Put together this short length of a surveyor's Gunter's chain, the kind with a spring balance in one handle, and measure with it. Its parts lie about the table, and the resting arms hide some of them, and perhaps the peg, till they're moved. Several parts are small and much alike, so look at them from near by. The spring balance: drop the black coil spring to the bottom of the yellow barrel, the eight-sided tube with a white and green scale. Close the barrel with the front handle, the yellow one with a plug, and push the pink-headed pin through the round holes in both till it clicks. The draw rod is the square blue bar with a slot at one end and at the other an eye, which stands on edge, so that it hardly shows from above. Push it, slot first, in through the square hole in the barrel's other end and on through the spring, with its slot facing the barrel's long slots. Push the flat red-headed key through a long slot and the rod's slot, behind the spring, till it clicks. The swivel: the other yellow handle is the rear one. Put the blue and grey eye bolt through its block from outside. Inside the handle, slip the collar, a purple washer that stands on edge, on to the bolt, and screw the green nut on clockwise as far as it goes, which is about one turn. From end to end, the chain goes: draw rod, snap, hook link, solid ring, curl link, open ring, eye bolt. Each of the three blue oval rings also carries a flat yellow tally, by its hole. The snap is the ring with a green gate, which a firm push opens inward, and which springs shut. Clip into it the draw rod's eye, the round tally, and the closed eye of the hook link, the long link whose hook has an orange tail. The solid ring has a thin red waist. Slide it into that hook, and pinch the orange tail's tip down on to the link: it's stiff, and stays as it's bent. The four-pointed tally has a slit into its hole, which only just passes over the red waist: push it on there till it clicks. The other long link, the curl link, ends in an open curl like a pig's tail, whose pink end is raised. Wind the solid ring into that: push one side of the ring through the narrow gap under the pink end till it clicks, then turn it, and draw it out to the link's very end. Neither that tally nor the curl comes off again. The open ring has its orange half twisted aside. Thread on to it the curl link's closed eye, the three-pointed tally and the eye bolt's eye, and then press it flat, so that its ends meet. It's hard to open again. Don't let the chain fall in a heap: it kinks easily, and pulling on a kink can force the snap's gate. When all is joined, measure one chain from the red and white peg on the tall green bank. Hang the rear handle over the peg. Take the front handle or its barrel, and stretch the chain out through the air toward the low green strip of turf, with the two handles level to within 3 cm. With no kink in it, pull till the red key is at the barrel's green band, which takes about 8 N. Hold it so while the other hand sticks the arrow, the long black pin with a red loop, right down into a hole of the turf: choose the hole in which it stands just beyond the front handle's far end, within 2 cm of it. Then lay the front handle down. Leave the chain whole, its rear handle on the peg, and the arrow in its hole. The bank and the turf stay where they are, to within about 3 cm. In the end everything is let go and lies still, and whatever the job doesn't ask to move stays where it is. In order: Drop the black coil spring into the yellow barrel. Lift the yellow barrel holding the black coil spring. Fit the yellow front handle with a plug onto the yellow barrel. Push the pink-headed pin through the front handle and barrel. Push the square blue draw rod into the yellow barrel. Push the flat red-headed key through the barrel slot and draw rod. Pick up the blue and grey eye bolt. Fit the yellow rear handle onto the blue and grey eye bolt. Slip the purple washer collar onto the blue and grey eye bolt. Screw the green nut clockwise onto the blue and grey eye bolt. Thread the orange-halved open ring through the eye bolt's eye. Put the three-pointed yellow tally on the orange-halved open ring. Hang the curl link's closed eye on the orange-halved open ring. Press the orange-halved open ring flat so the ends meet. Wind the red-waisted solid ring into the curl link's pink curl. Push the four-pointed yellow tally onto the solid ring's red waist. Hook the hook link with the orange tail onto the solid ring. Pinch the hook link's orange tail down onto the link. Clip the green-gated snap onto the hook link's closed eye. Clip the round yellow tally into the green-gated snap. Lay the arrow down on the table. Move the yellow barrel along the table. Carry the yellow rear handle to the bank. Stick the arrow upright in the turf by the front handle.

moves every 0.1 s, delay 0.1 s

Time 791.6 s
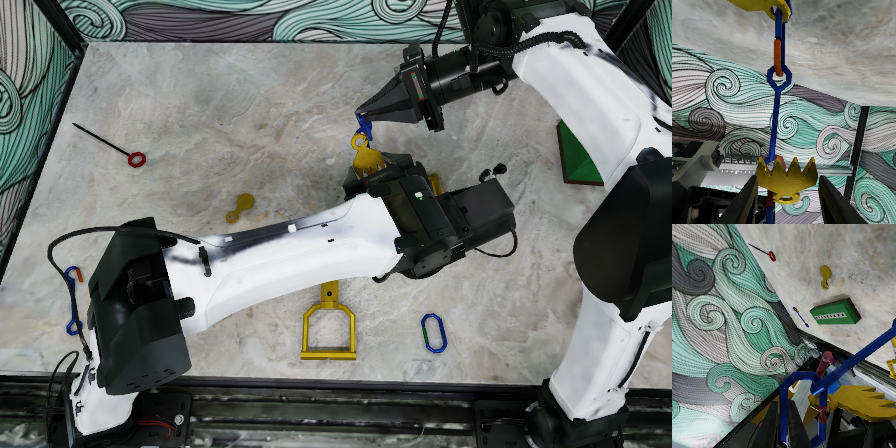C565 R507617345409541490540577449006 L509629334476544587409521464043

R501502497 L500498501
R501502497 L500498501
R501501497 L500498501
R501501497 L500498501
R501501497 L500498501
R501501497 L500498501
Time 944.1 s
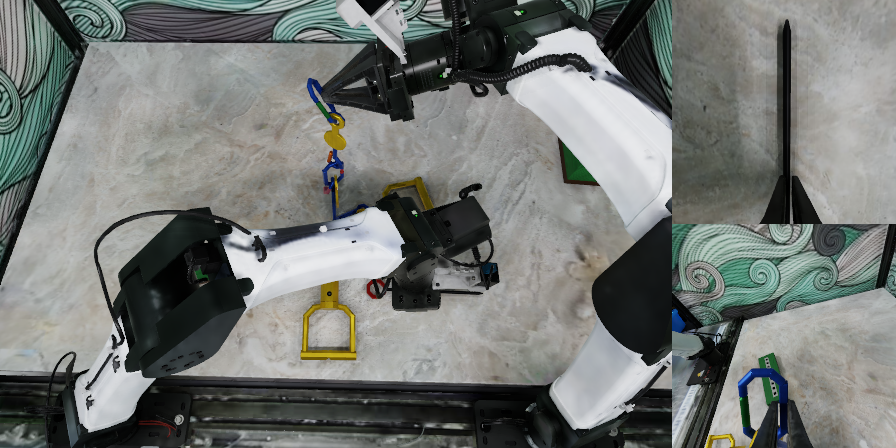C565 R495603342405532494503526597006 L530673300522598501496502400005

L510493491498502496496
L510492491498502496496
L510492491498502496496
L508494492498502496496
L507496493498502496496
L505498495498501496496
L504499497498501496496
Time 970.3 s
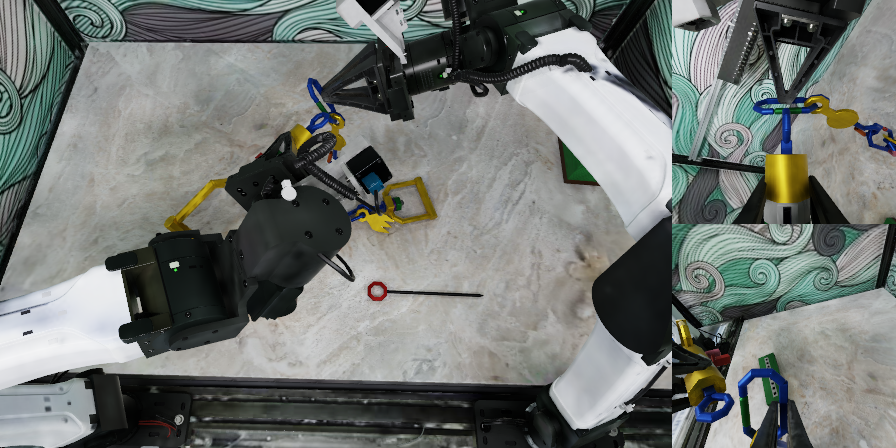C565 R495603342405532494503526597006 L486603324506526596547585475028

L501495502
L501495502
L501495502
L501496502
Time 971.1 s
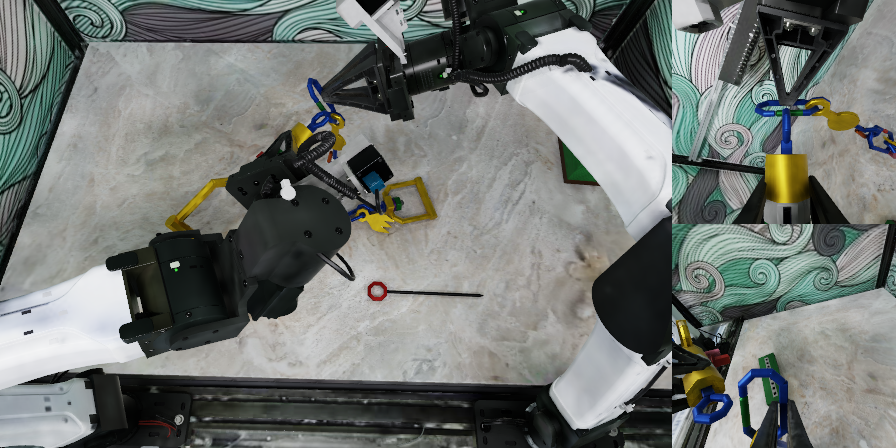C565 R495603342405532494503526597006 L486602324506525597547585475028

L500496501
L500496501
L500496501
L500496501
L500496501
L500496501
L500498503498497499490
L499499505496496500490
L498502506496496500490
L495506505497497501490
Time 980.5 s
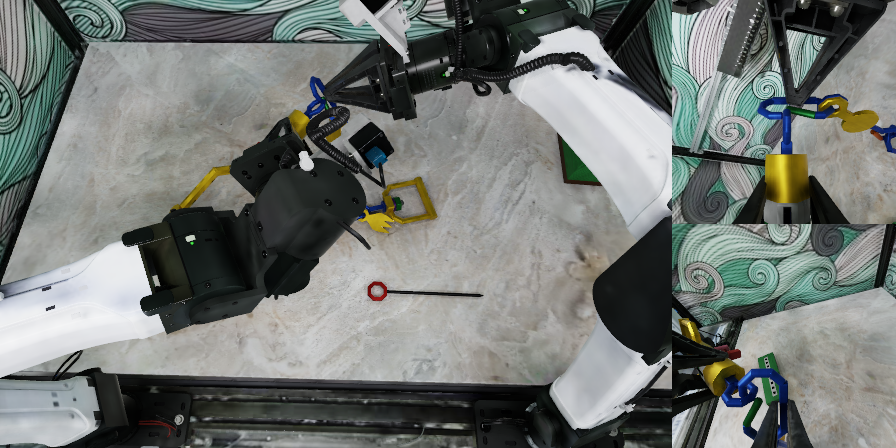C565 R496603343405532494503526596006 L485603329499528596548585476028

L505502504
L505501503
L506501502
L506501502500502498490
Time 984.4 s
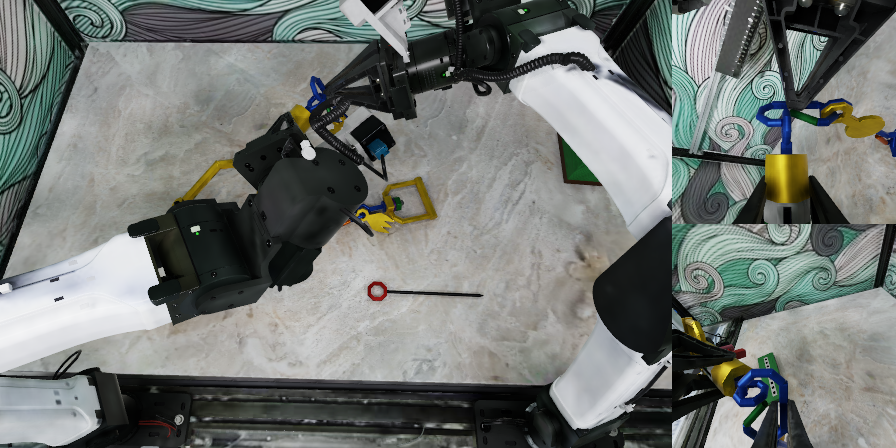C565 R496603343405532494503526596006 L486603331499528596548584476028

L501498499
L499500498
L497501498
L497502498
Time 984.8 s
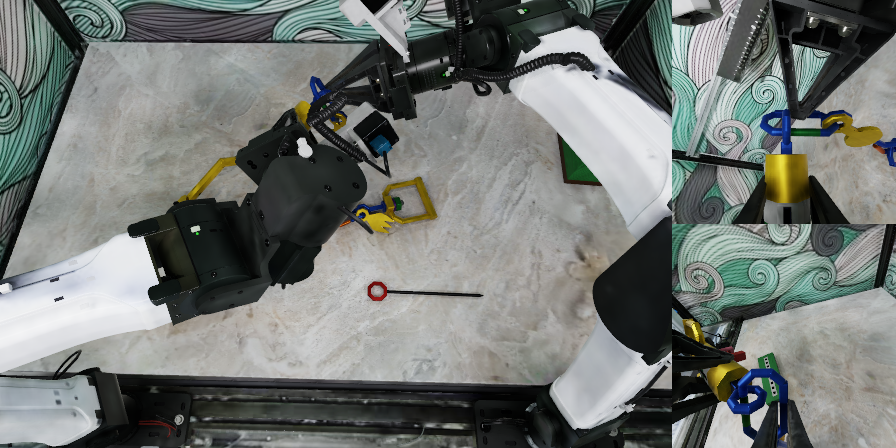C565 R496603343405532494503526596006 L487602331501527596550583476028

L496502498
L496502498
L495500498
L495498498
L495496498
L495494498499501502490
L494493499
L493492499
L492491500
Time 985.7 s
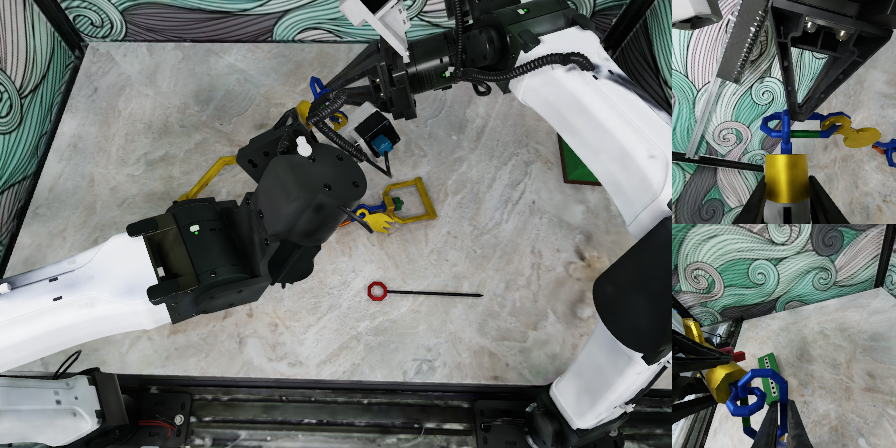C565 R496603343405532494503526596006 L487601331502528596549584475028

L491490501
L491490501
L492491500
L492491500
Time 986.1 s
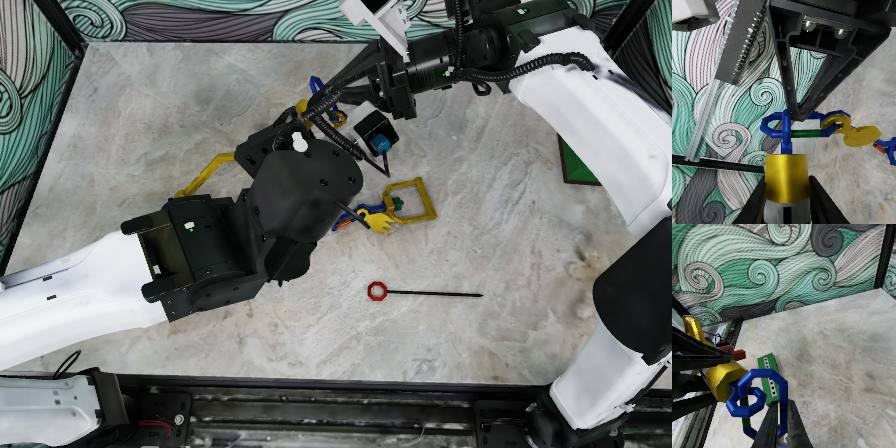C565 R496603343405532495503526597006 L487601331503528596548584474028

L492491500
L492491500
L492491500
L492491500
L492491500
L492491500
L493492500
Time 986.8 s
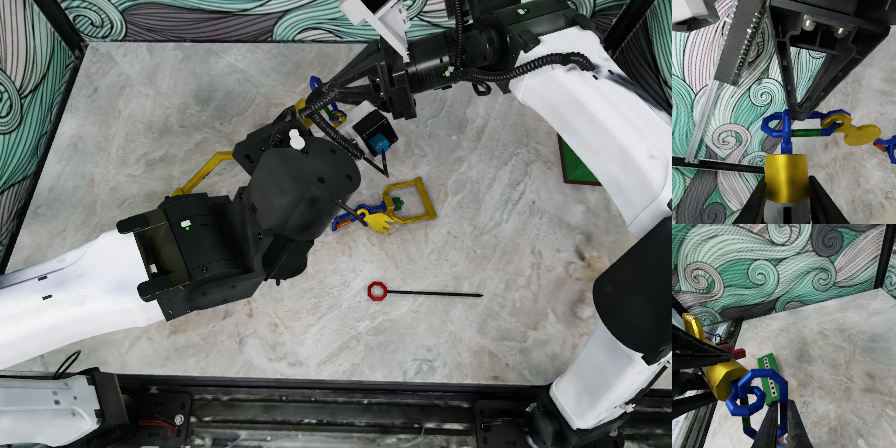C565 R496603343405532495503526597006 L486600332503529596548584474028

L495496499
L498501498
L499501498
L499501498
L499501498
L499501498
L499501498
L499501499
L498501499
L497501500
L498501500
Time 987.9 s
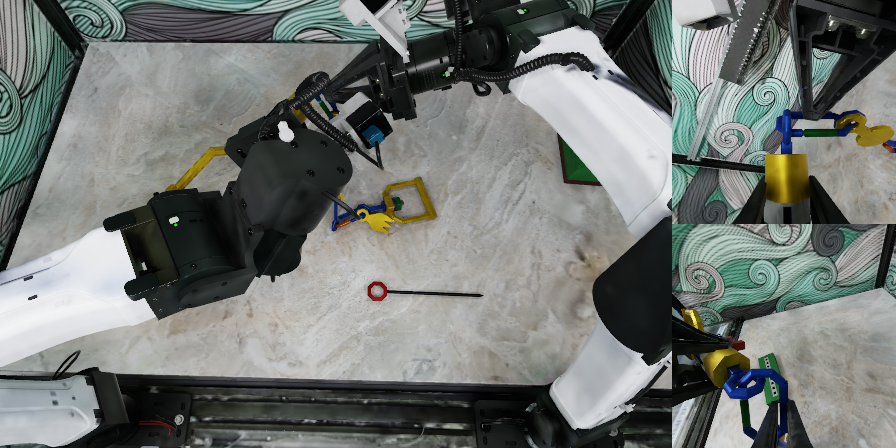C565 R496603343405532494503526596006 L486599332503528596549583474028

R500500501500500500518 L498501499
R500500500500500500518 L498501499
R500500501500500500514 L498501499
hold
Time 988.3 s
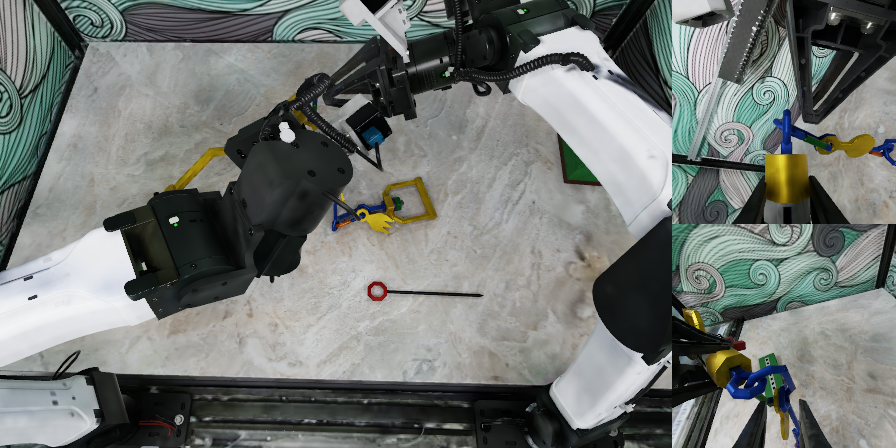C565 R496603342405532494503526596022 L485599332502529596548584473028

L499498500
L499498501
R514497503 L499497501502498499490
R527492505 L499497501502498499490
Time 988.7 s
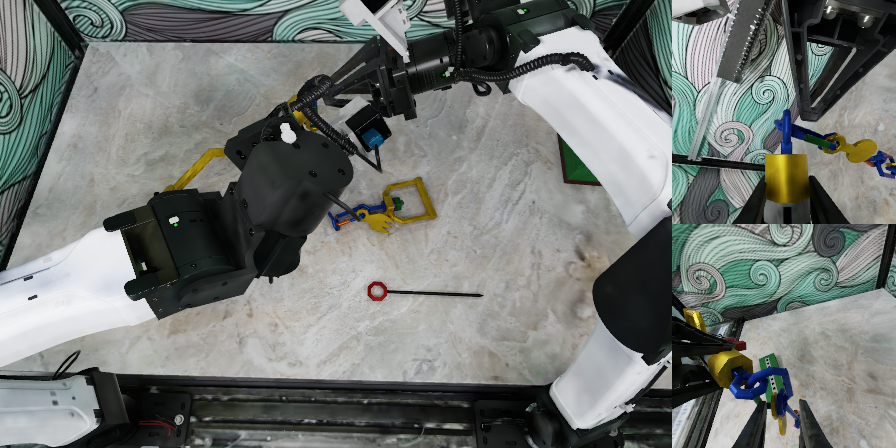C565 R496603342405532493502527596022 L485599331502529596547584473028

R539489505499502498500 L500497501502498499490
R547490507497503497500 L499497501502498499490
R534507503489504493500 L499497501502498499490
R518522499481504490500 L499497501502498499490
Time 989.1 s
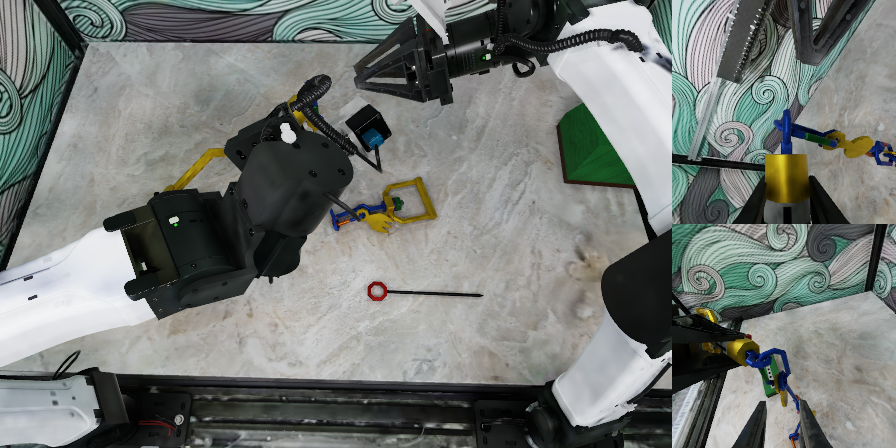C565 R509596344406533498507525597022 L485599331502529596547584473028

R507533498476507487500 L494499501498500497490
R504536500475509485500 L488502502495501495490
R504535501476511483500 L484504500490504492490
R505536502475513483500 L480505500487506489490
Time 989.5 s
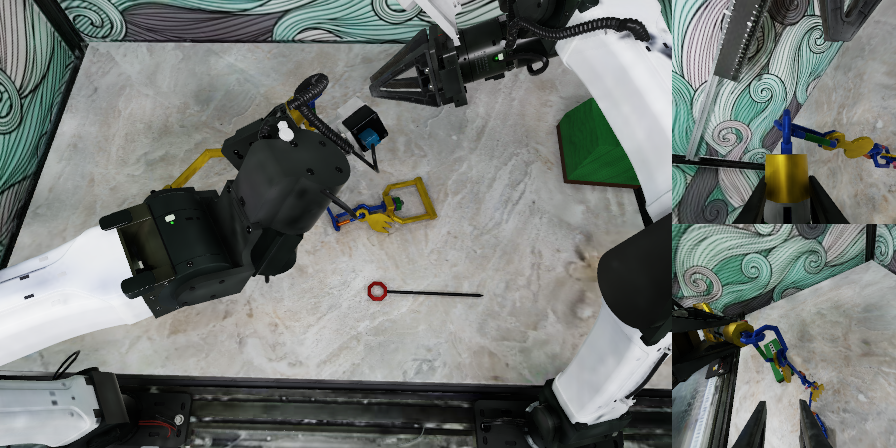C565 R510602343409540496515543589022 L482600332503533594548582470028

R506539504475514482500 L481508498484509488490
R507541504474515481500 L483512496482511487490
R508542503474516481500 L486516495480513487490
R509543502474517481500 L489518494479514487490
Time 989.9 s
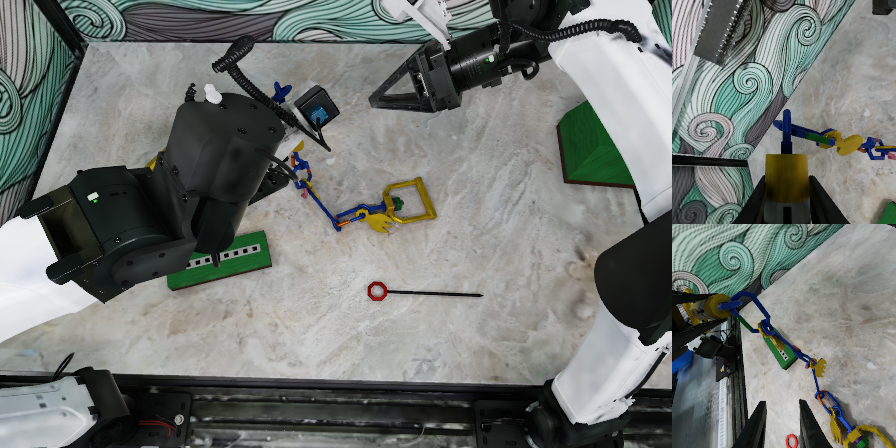C565 R511608343414551497531557576022 L473602333511546588554572456028

R509542501475518481500 L492519494478515486490
R510541501476518481500 L494518493478516485490
R511540501477519481500 L498515493478516485490
R511539501478519481500 L501510492479517484490
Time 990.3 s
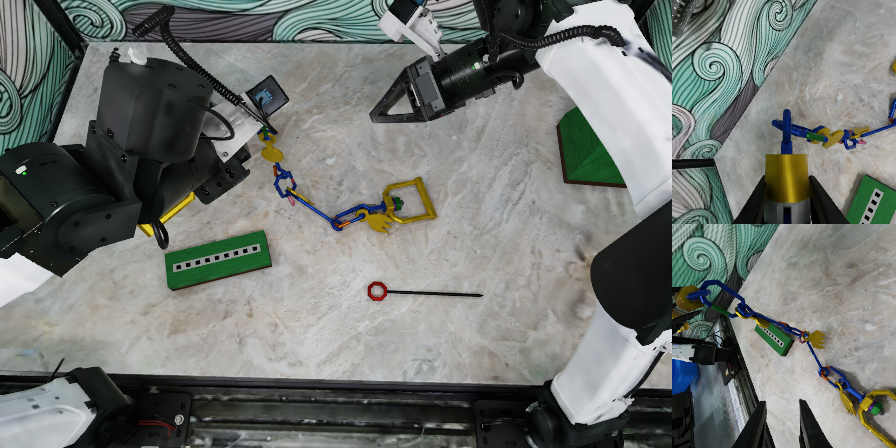C565 R512616342421562498550565557022 L465609334521564574557554438028

R512540501479520481500 L504507492480518483490
R512539500480521481500 L506508492480518483490
R513539500481522481500 L509513493479518484490
R513536501483522481500 L511516493478519484490
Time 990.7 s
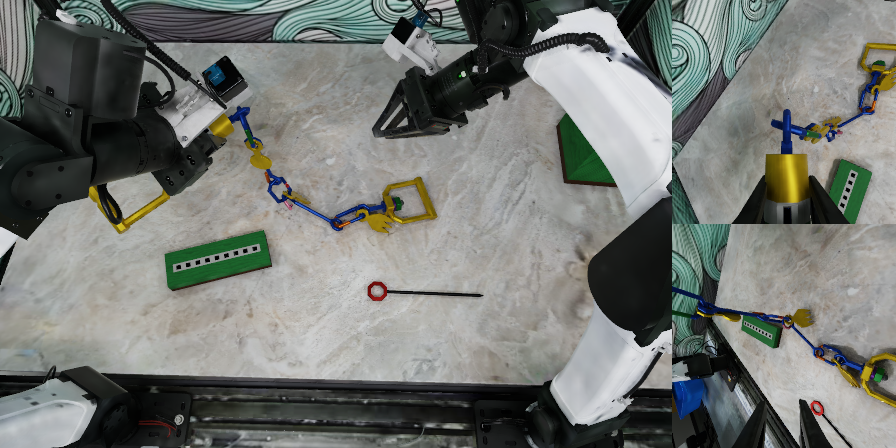C565 R515625341432573497569565530022 L460611334536574557557531424028

R513533502485523481500 L513517492478519484490
R514531502486523481500 L513515491479519483490
R515531501487524481500 L515513490480518483490
R515530501488524481500 L515511489481517483490
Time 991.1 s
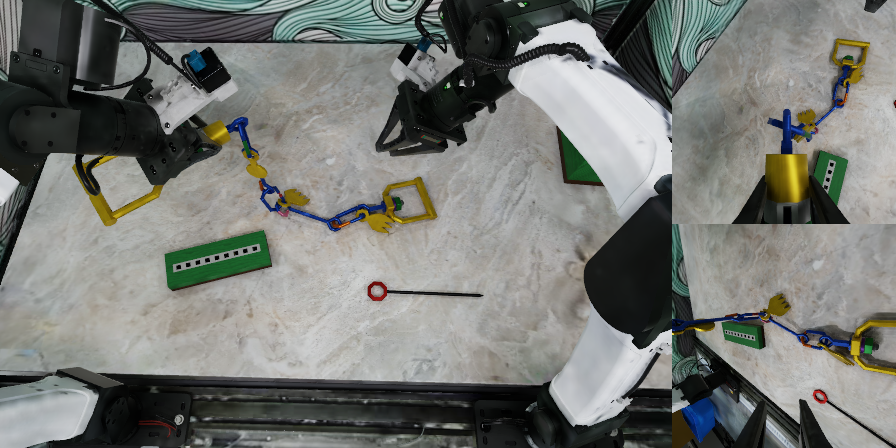C565 R517631340442581498581558509022 L458615335546579541552513416028

R515530500489525481500 L516509488482516484490
R515528500490525482500 L515508488483514484490
R516527500492526482500 L515506488484513484490
R516525500493526482500 L515505487485512485490
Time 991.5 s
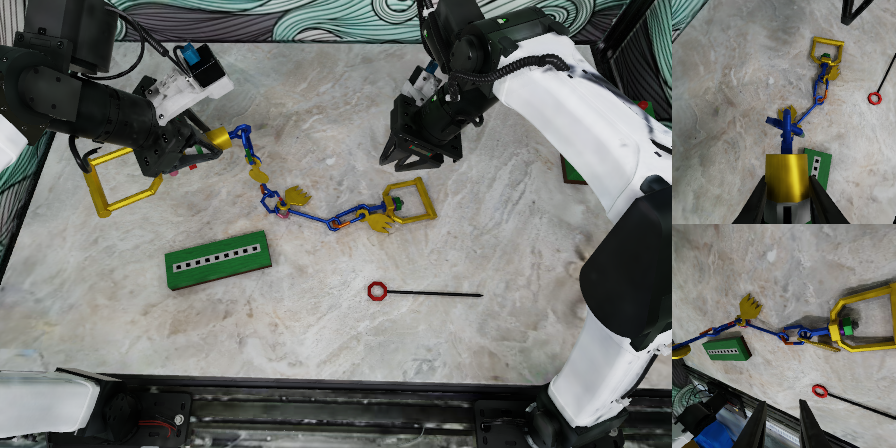C565 R519639338454589498588546484022 L458618335554580527546499411028

R516523500495527481500 L514505487485511485490
R516520501496527482500 L514505486486510486490
R517519500498528482500 L514505486486509486490
R518518500499528482500 L514504486486509486490
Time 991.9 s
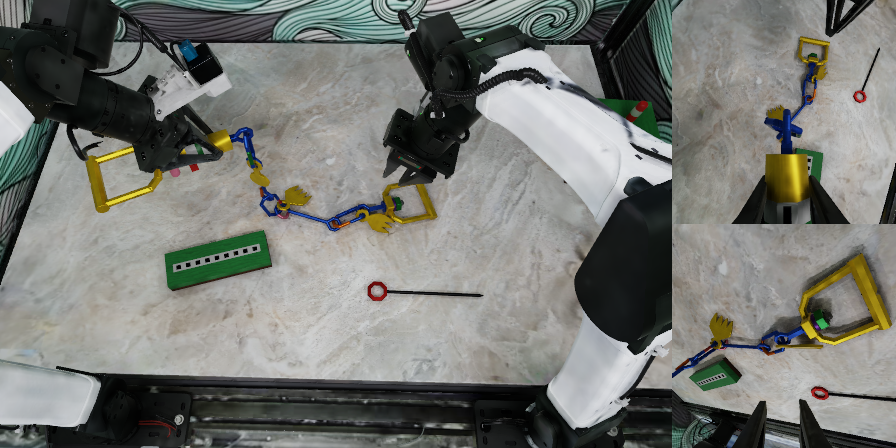C565 R520645336467594500587530461022 L458620335559579518541491409028

R518517500500528482500 L514502487488507487490
R517514500501528482500 L513501487489506488490
R518513501503529482500 L513500486490505488490
R519513500504529482500 L513499487490504489490
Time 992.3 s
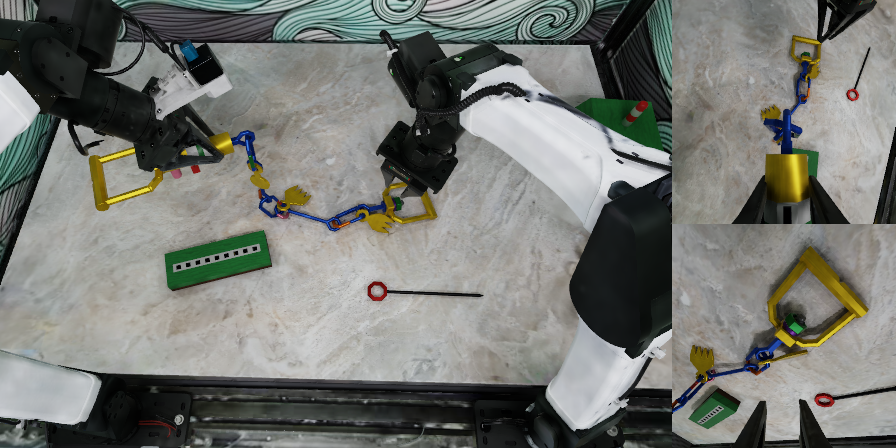C565 R522651334482598503577516438022 L459620335560578514538488408028

R519513499505529482500 L512500488491504489490
R519511500506529483500 L512500488491504489490
R519509501508529483500 L512500488491504489490
R519508501509528484500 L512500488491504489490
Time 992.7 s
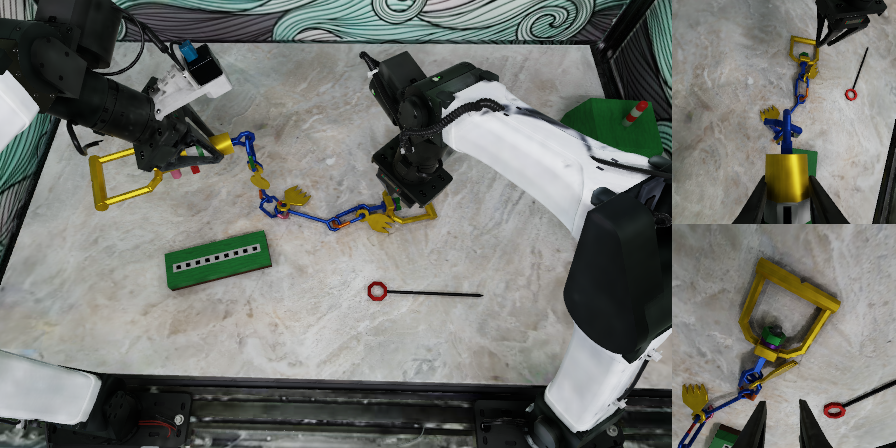C565 R523655333494600506563509423022 L459620335561578514538488408028

R518505502508521487500 L513500488490504489490
R517504502508520488500 L513500488490504489490
R517503503509520488500 L513500489490503489490
R517503502510520487500 L513501489491503489490
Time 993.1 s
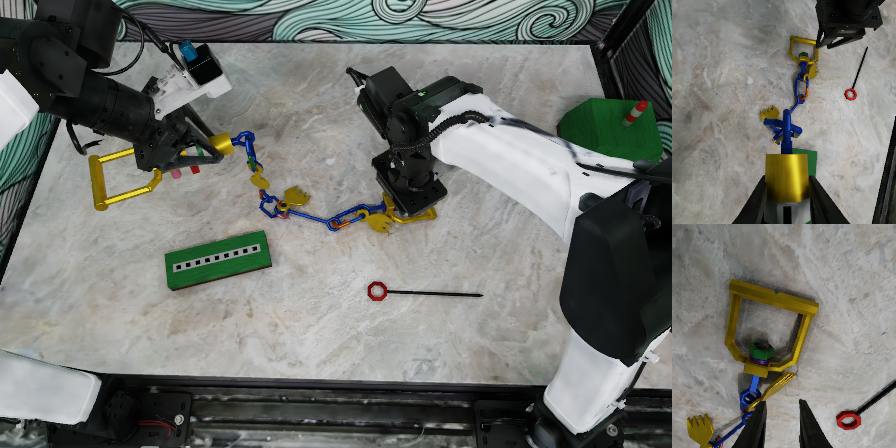C565 R525658332505599511546508412022 L459620335561578514538487408028

R516504500509519487500 L512501488491503489490
R517503501509517488500 L512501488491503489490
R517502502509516488500 L513501488491503489490
R517503502509515488500 L512501488491503489490
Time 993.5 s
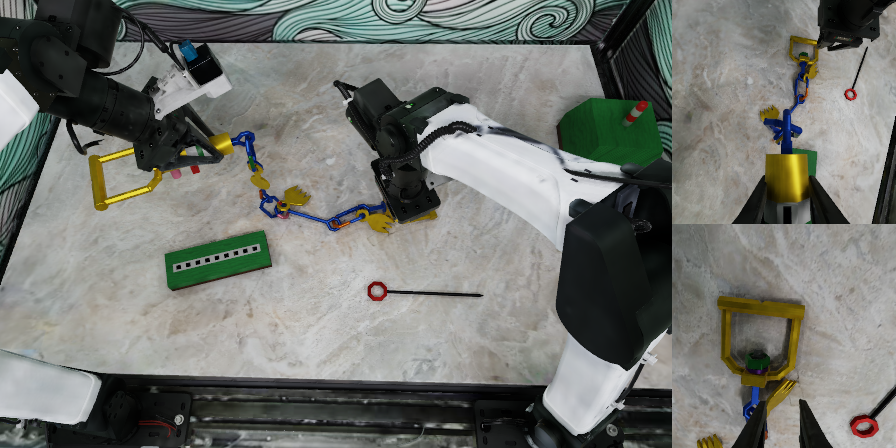C565 R525659331511598514535510407022 L459620335561578514538487408028

R516502501509514489500 L512501489491503489490
R516502501507510490500 L512501489491503489490
R516502502505507491500 L512501488491503489490
R515500503504504492500 L512501488491503489490
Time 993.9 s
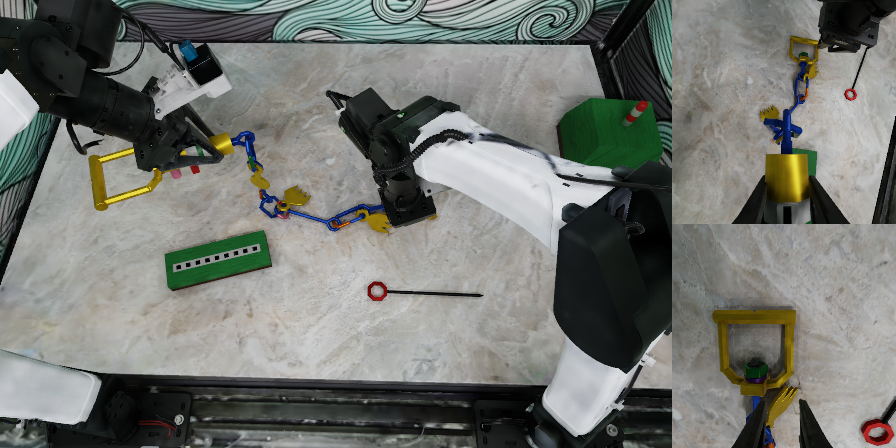C565 R526659331517597517526513404022 L458620335561578514538487408028

R514499502503503492500 L513501488491503489490
R513500502503502492500 L512501488491503489490
R513500502503502492500 L512501489491503489490
R513500502503502493500 L513501488491503489490
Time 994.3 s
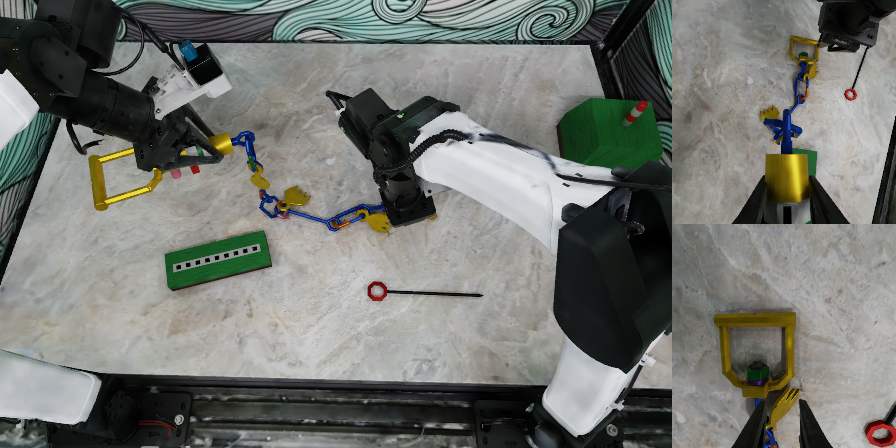C565 R526659331517597518525513404022 L458620335561578514538487408028

R513500501502501493500 L513501488491503489490
R513500501502501493500 L512501488491503489490
R513500501502501493500 L512501489491503489490
R513500501502501493500 L512501488491503489490
R513500501502501493500 L513501488491503489490
R513500501502501493500 L512501488491503489490
R512500501502501493500 L512501489491503489490
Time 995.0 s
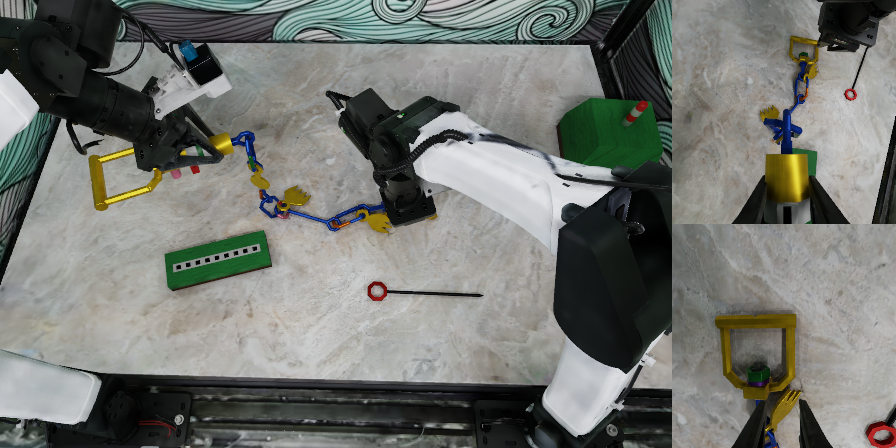C565 R527659331519596519525514404022 L459620335561578514538487408028

R510500500501501494500 L512501488491503489490
R507499500501501496500 L513501488491503489490
R505500499 L512501488491503489490
R504500498 L512501488491503489490
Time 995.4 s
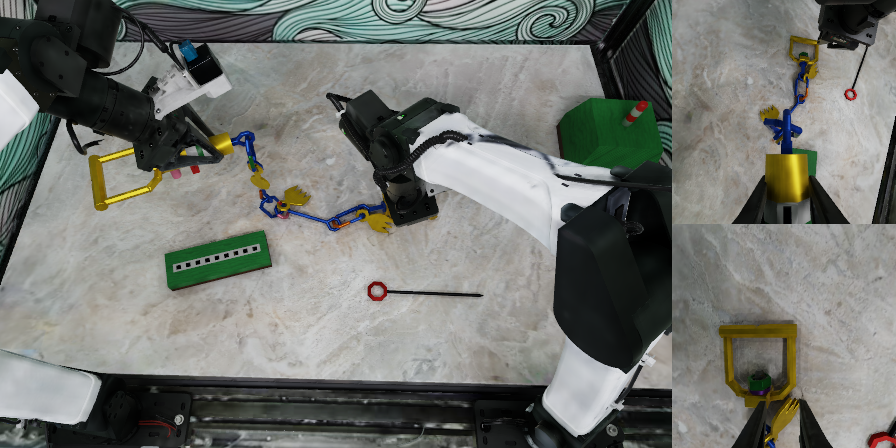C565 R528659332522596520525515404022 L459620335561578514538487408028

R504500498 L513501488491503489490
R504500498 L513501488491503489490
R504500498 L513501488491503489490
R504500498 L512501488491503489490
R504500498 L512501488491503489490
R503501497 L512501489491503490490
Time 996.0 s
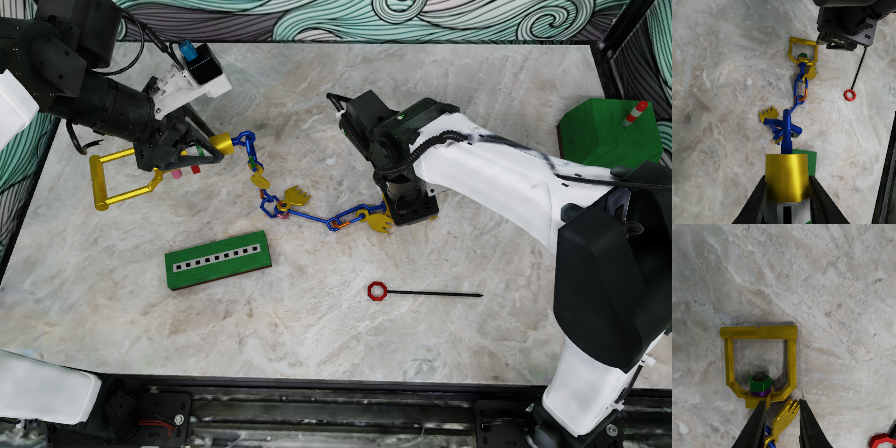C565 R529659332523595520525515404022 L459620334562578514537487408028

R503501498 L511502489491503490490
R501500498 L511502489491503491490
R501500499 L511502489491503491490
L510502489491503491490
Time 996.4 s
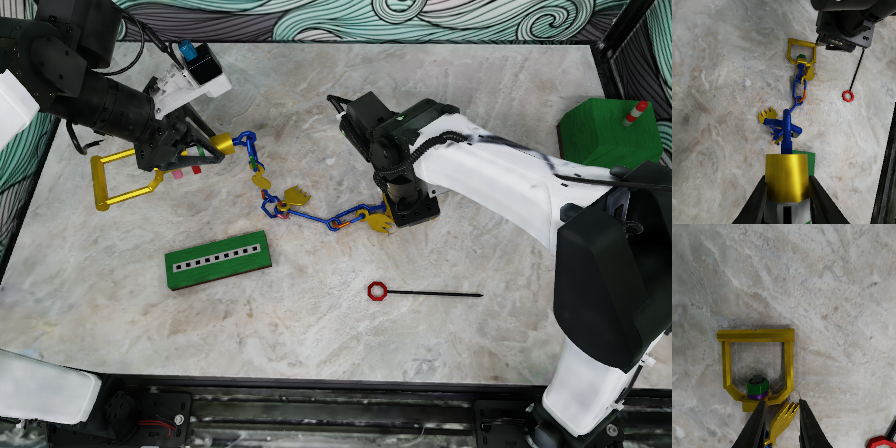C565 R529659331523595520525514404022 L459620334562578513537486408028

L510501490492503491490
L510501490492503491490
L511501490492503491490
L511501490492503491490
L510500490492503491490
L510501490492503491490
L511500490492503491490
L511500490492503491490
L511500490492503491490
R502506501 L511500491492503491490
R504513502 L511500491493503491490
R505520504499500500500 L511500491493503491490
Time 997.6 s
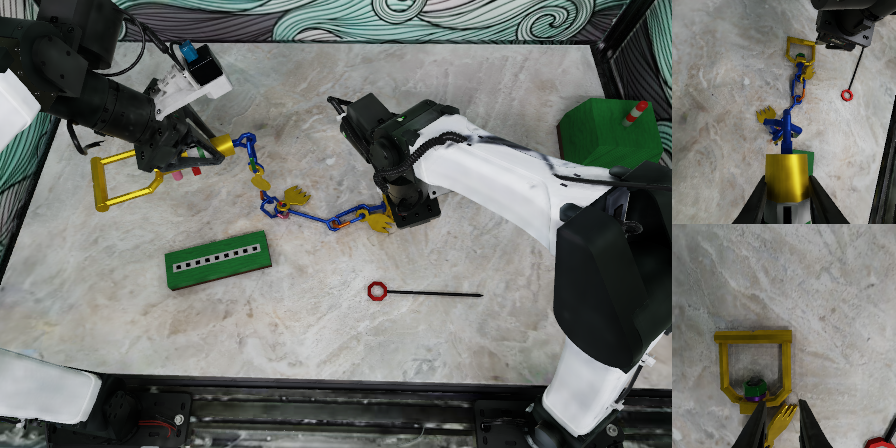C565 R530661330525595518525512404022 L459620334562578512537485408028

R504521507 L511499491493503491490
R501518509 L510499491493503491490
R501520509 L510499491493503491490
R500520508 L511499491493503491490
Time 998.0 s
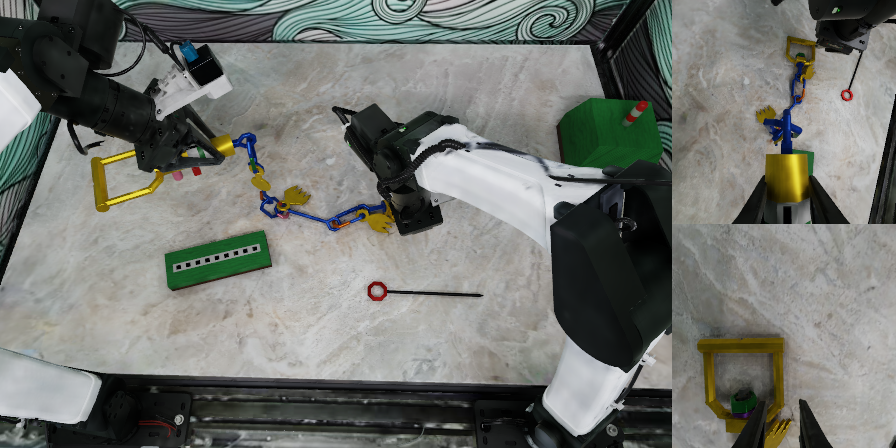C565 R531665330524595519524513404022 L459620334562578512537485408028

R500520508 L511499491493503491490
R501520507 L511499490493503491490
R500515507 L511499491493503491490
R500515507 L510499491493503491490
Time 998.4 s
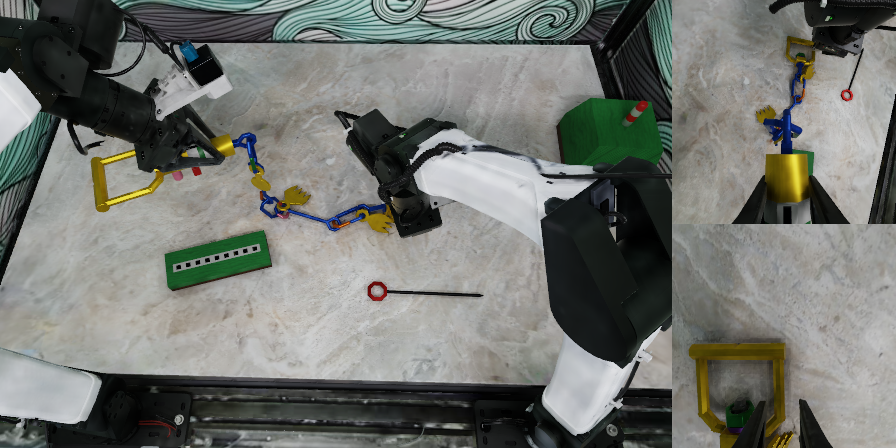C565 R532668331524595519524513404022 L459620334562578512537485408028

R500516506 L511499490493503491490
R501518506 L511499490493503491490
R501517505 L511499490493503491490
R500513505 L510499491493503491490
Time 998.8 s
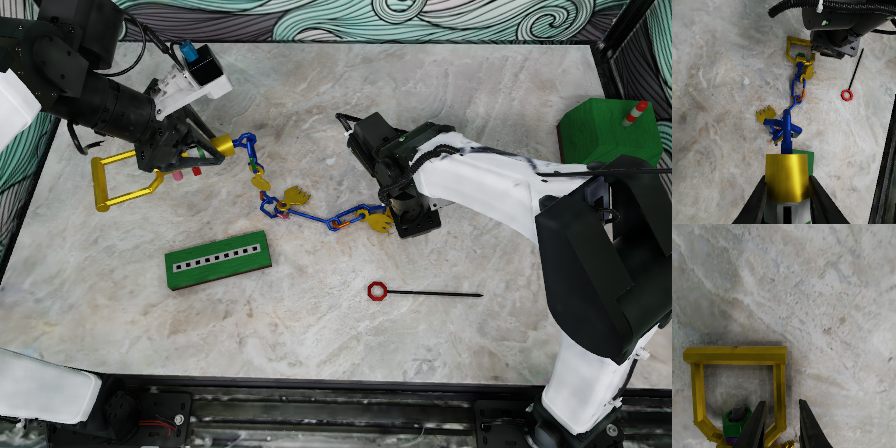C565 R532670331524595519524513404022 L459620334562578512537485408028

R500510505 L511499491493503491490
R500509504 L510500491493503491490
R501510504 L509499492494502492490
R501510504 L509499492494502492490
